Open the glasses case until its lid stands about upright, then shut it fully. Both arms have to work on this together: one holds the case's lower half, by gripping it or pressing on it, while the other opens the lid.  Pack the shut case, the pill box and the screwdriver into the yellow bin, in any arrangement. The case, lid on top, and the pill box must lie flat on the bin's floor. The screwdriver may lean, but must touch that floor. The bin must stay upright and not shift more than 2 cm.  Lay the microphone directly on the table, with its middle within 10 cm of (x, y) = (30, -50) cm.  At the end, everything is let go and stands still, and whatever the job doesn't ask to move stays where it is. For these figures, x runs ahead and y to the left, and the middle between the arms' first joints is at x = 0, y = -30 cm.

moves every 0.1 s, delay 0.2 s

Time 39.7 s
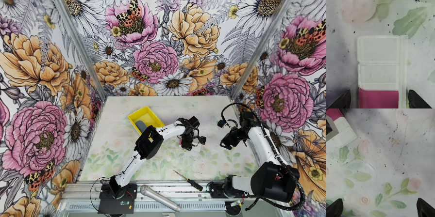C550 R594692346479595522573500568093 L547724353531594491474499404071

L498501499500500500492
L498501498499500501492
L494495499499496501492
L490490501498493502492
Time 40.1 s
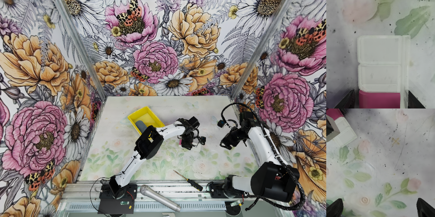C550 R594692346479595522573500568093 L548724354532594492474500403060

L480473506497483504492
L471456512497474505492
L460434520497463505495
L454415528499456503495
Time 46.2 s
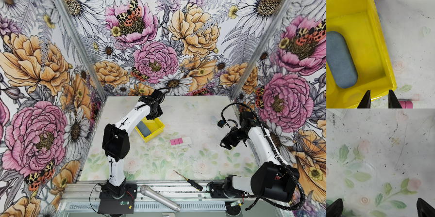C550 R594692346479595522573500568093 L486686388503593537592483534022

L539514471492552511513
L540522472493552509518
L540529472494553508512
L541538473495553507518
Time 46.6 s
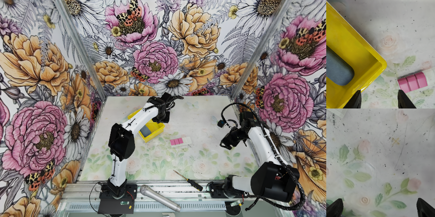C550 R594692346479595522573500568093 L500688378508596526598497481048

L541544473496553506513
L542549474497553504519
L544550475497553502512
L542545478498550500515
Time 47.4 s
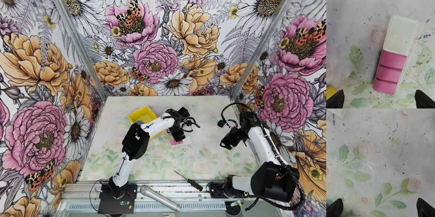C550 R594692346479595522573500568093 L523708363515599508543501410089

L508513496499510499500
L505512496498505499500
L504511496498503500500
L504511496498502499500
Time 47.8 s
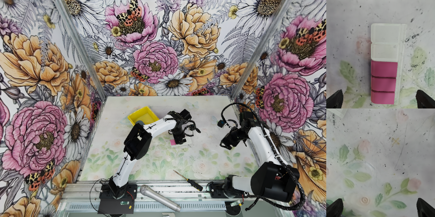C550 R594692346479595522573500568093 L528711361518598506523502403092

L503511496498502500500
L503510496
L501507496
L501504497
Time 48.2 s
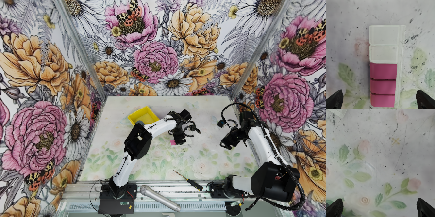C550 R594692346479595522573500568093 L528712361519598505522501402092

hold
hold
hold
hold
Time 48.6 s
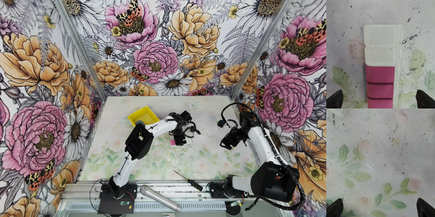C550 R594692346479595522573500568093 L529714360518598504520500402092

L501501500500500500495
L503502500500500500495
L507510499500500500488
L511519499500500500488
L510525500500499500490
L507528501
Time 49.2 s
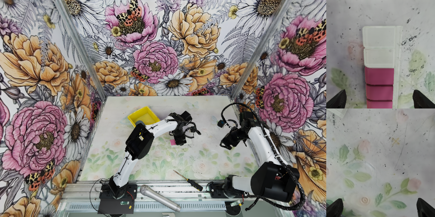C550 R594692346479595522573500568093 L530715360518598503520500402081

L503521502
L502513504
L502505504
L502502504
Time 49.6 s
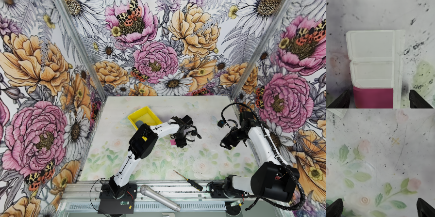C550 R594692346479595522573500568093 L531723359517598502519499402074

L501501502
hold
L499501501500498500494
L499500501500498500494
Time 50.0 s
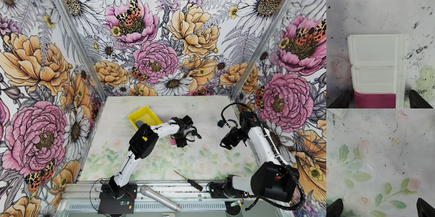C550 R594692346479595522573500568093 L532724360518598503519500402074

L499500501500499500488
L499500501500499500488
L499500501500499500488
L499499501500499500488
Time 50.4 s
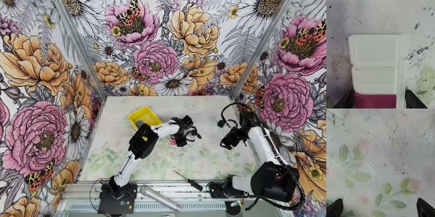C550 R594692346479595522573500568093 L532724360519598504520500402065

L499500501500500500488
L499500500500500500488
L499500500500500500494
L496494502500497500494
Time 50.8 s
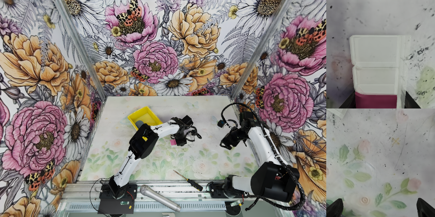C550 R594692346479595522573500568093 L532724360519598504520500402053

L493488504499493501494
L484472509499483501504
L474455515498473501500
L464433523499463500500
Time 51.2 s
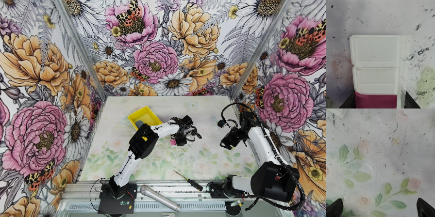C550 R594692346479595522573500568093 L532724360519598504523499403053

L458413530501455498500
L458406532503451497500
L456411529503450497500
L453434524501449497500
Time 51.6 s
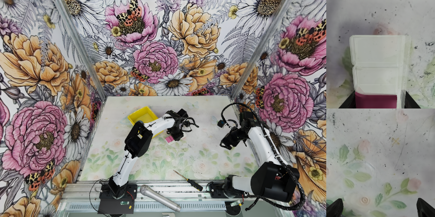C550 R594692346479595522573500568093 L523716364515599503550495413053

L450455520499449498500
L449472520499449497500
L452479523502449496500
L453484524504449495500
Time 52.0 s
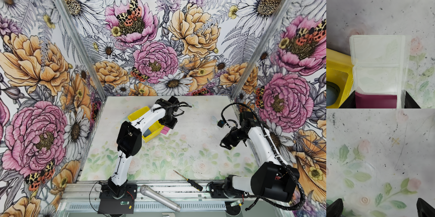C550 R594692346479595522573500568093 L509696375514598512588493453053

L455487526506449494500
L457489530507449492500
L457491533509449491500
L461490532510453491500
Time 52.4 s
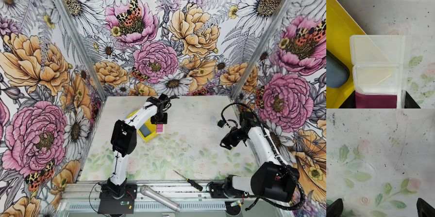C550 R594692346479595522573500568093 L497697380510599514599490495053

L465488529510457492500
L475484524510467493500
L482481519510475494500
L489480513509485497500
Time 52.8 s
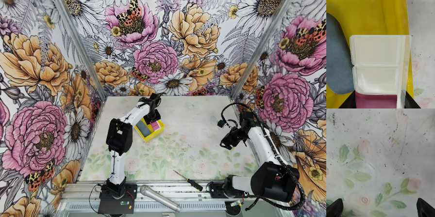C550 R594692346479595522573500568093 L483702388508598520588484545053

L493478510508491498500
L495478508507495500500
L495478507507497500500
L495478506507498500500
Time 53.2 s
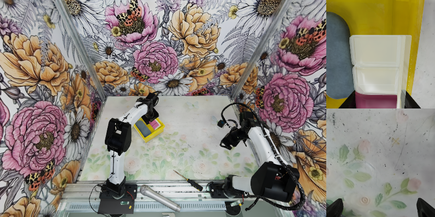C550 R594692346479595522573500568093 L481702390508597523580480557053

L495478506507499500500
L496480506506499500500
L496486505504499501500
L498494503
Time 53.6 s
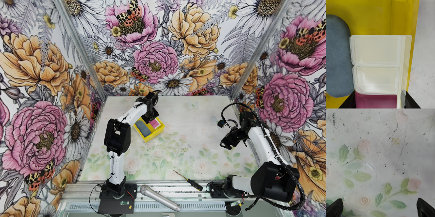C550 R594692346479595522573500568093 L480700391508597525579479558053

L500499502
hold
hold
hold
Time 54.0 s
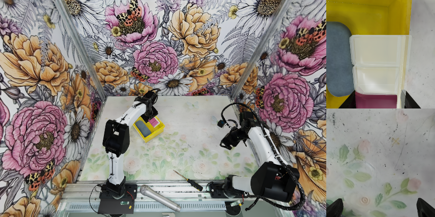C550 R594692346479595522573500568093 L479697392507596529578477558053

L501502499
L500503499
L501503499
L501507499
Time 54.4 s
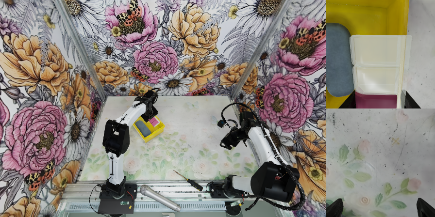C550 R594692346479595522573500568093 L479696392507595529578477558053

L502512500
L503525501
L504538502
L503552501
L503559502
L504556503
L504549504
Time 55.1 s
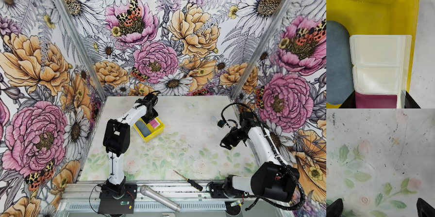C550 R594692346479595522573500568093 L479704392507596529578477558053

L504535505
L504525504
L504518502
L502516499
